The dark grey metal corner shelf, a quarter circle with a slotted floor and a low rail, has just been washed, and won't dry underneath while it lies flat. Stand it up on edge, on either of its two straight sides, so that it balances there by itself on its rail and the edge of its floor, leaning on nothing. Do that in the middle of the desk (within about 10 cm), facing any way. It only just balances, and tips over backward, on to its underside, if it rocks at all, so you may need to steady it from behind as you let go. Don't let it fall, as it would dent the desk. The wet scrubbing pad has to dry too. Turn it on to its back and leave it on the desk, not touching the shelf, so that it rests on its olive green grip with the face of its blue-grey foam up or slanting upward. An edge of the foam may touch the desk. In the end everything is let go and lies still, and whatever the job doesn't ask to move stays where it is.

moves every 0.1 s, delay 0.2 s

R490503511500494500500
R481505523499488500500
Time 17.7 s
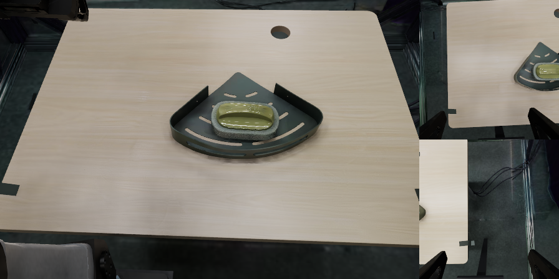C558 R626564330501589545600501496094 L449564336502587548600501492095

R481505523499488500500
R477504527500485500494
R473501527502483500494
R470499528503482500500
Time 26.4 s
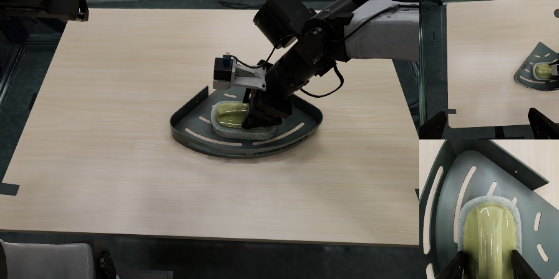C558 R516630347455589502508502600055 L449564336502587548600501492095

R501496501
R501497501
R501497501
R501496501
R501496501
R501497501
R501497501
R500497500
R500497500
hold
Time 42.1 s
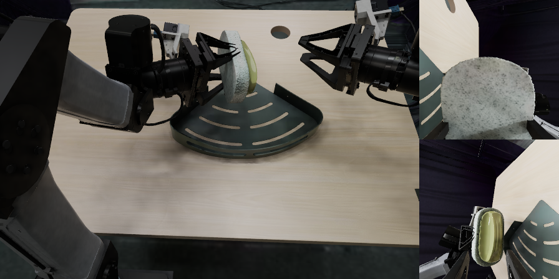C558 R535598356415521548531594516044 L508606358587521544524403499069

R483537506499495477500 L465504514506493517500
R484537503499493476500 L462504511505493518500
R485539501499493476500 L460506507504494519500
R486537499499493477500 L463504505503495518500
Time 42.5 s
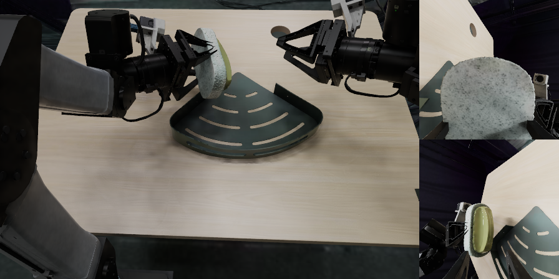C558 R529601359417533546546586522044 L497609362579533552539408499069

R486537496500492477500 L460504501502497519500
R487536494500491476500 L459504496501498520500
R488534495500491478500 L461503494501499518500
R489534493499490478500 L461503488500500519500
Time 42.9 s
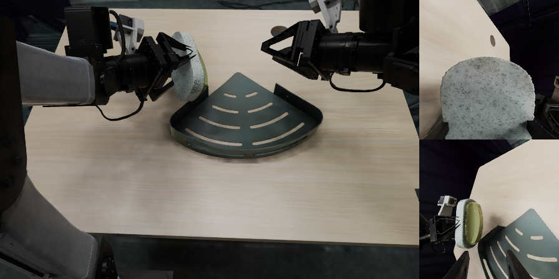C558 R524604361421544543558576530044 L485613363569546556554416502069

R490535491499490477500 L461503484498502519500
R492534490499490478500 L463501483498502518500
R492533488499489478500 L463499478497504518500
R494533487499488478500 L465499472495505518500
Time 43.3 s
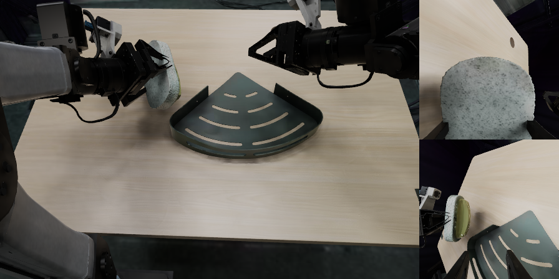C558 R519606361426555538567562540044 L471616359558560555569428505069

R494532487499489478500 L467498469494506517500
R495532485499488478500 L469496464493508516500
R496531483498488478500 L473495459492510514500
R497531483498487479500 L474494455491511513500
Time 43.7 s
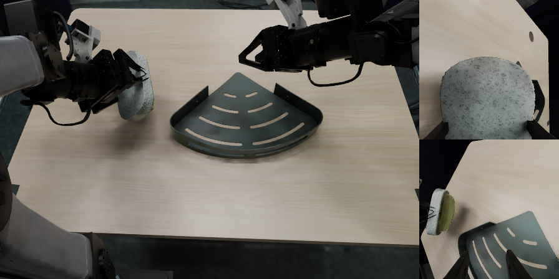C558 R516608360431563535571551548044 L461617353551570550578438507069

R499530482498487479500 L480492451490512511500
R500530481498487479500 L485490448490514509500
R501530481498486479500 L488489446489515508500
R502528483497489483500 L494490458492512505500
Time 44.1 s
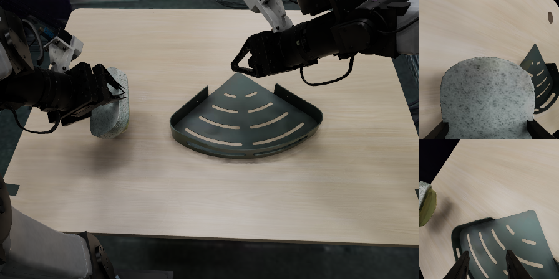C558 R513609358437571531572538558044 L453616341546580540586449504069

R503527482497489482500 L495500459492511504500
R504527480497488481500 L495509458492511503500
R502525480497487481500 L493513459492510503500
R503525476497484479500 L499525465493508501500
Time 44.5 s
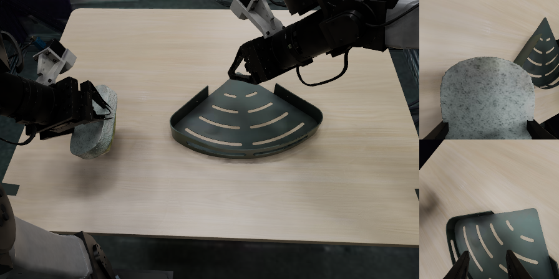C558 R512610356443577527570528566044 L448616331544585531589454499069

R505526473497481476500 L505533475495506500500
R507526470497479474500 L506525484496504499500
R509527467497478473500 L503513493498503499500
R513526465496477473500 L501502498
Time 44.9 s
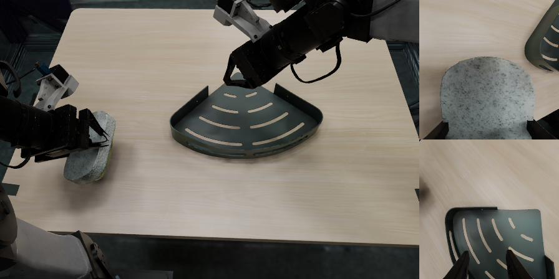C558 R510609352450584523562515577044 L448625323544587523589455496068

R515525465496477473500 L502500497
R518524465496476473500 L503499495
R519523464495476473500 L504499494
R521521463495475473500 L504499494
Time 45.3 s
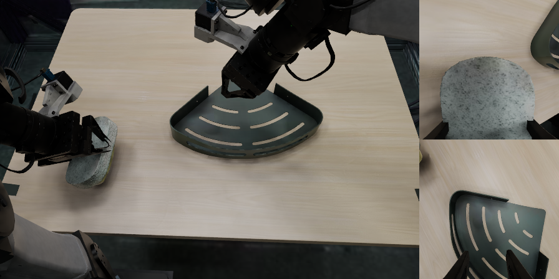C558 R509609346462591518546502589044 L447626324543587524590457494068

R523520463494475473500 L503499495
R526519462493475473500 L503500496
R527519463493475473500 L502500497
R528526463491475472500
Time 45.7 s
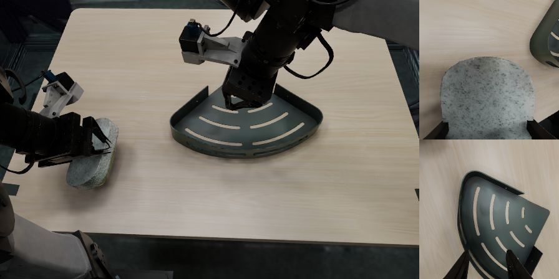C558 R510608340474596513524494597044 L448626322544587522590456494068

R528532465491476472500
R526532471491482476500
R524534477491489481500
R520530483491494485500
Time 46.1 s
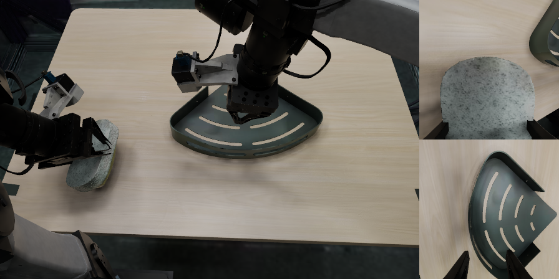C558 R512611334488599509502492600044 L448626322545587521589455495068

R518531485492496487500
R516530486492497488500
R516531486492498488500
R513529487492498489500
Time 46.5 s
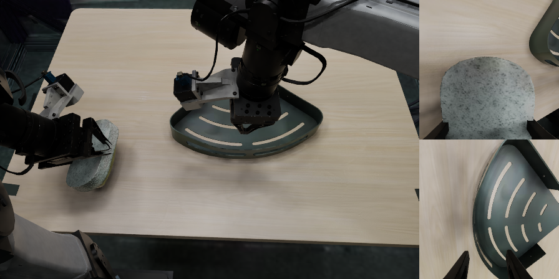C558 R514614333493600507498493600044 L448626322545587521589455495068

R513530487492498489500
R514531487492498489500
R514528486492498490500
R514525486492498490500
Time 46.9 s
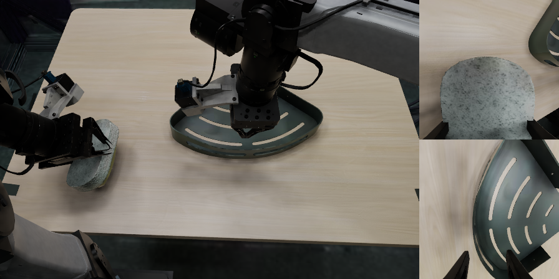C558 R514617333494600506497494600044 L448626322545587522589455495069

R513521487493498491500
R513520487493499491500
R513520487493499491500
R514519486493499490500
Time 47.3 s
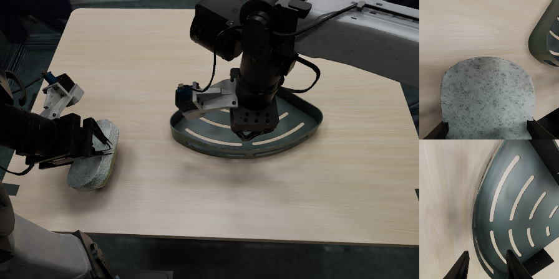C558 R514619333494600506497494600044 L448626322545587521589455495069

R513517487493499491500
R512513488494499492500
R508505491496499495500
R504500495498499498500
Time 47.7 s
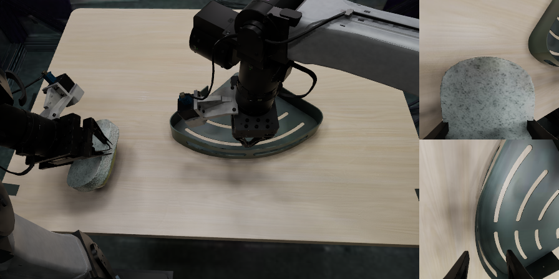C558 R516623331501600501496499600044 L448626322545587521589455495069

R502498498
R500498499
hold
R499498500
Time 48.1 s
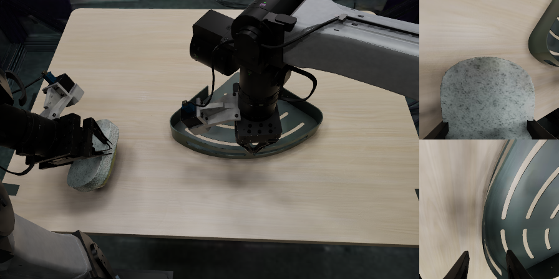C558 R518624329503600499496501600044 L448626322545587522589455495069

R499498501
R499498501
R499498501
R499498501
R498498501
R498497501
R498497501
R499497501
R499497501
R499497501
R499498501
R499498501
R500505500 L500503500
R501513499500499501500 L500506500
R501518498 L500509500
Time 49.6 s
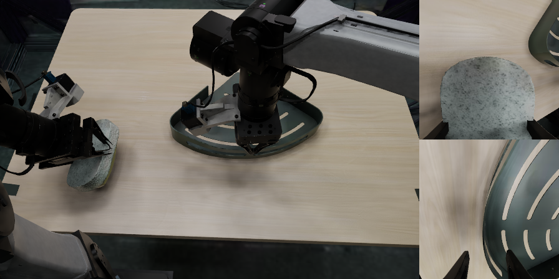C558 R517625329503600499495501600044 L448626322545587522589455495069

R498516501 L499510501
R495513503503499503500 L499507502
R494512504503499503500 L498503502
R495507503503499503500 L498500502501499501524
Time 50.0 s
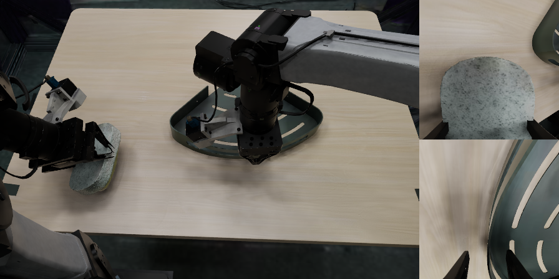C558 R519633328505600497495503600044 L449629322546587521589454495069

R495500503503499503500 L499499501501499501524
R496497503502499502500 L499498501501500501514
R496494503 L500497501
R497493502 L497482499
